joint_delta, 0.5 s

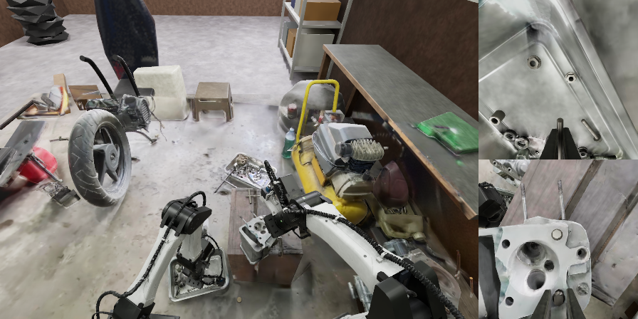R joints 27 85 65 -51 -8 -4, 283 -101 443, 24 27 -93, 54 -83 -10, 14. L joints -24 152 43 23 4 79, 219 158 63, 3 -9 -99, -97 22 -5, 5. Camera -84 -14 1118, 70 5 -71, 8 -100 1

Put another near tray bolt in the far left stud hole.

R501494530474500485508 L548263453229503378495
